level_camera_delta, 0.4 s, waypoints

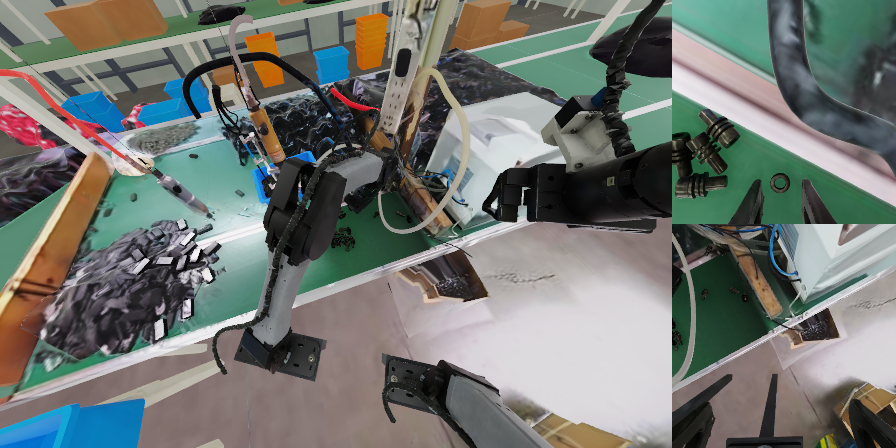R 261 248 167, 10 89 45, 98 -2 -18, 93. L 19 532 402, -27 92 28, 70 -1 72, 28. Camera 550, -7 85 53, 100 8 0

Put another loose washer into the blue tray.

R500500500 L496506499497501502501
